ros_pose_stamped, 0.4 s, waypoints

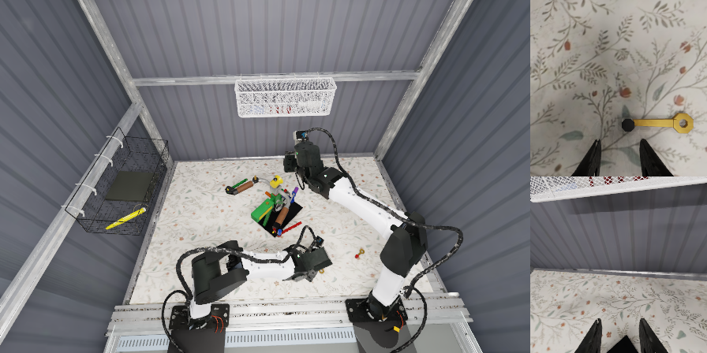R 479 -36 303, 90 21 -38, 17 -97 -14, 33. L 162 -82 30, 39 -29 -87, -64 -77 -3, 35. Camera -118 74 898, 64 -1 -77, -3 -100 -1
right_pose: {position: {x: 0.4791, y: -0.0355, z: 0.3026}, orientation: {x: -0.829, y: -0.032, z: -0.548, w: 0.108}}
right_gripper: {position: 0.0334}
left_pose: {position: {x: 0.1620, y: -0.0819, z: 0.0302}, orientation: {x: 0.909, y: -0.333, z: 0.240, w: 0.070}}
left_gripper: {position: 0.0352}

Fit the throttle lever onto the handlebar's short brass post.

right_pose: {position: {x: 0.4790, y: -0.0354, z: 0.3026}, orientation: {x: -0.829, y: -0.033, z: -0.547, w: 0.107}}
right_gripper: {position: 0.0336}
left_pose: {position: {x: 0.1664, y: -0.0959, z: 0.0239}, orientation: {x: 0.907, y: -0.335, z: 0.240, w: 0.085}}
left_gripper: {position: 0.0358}
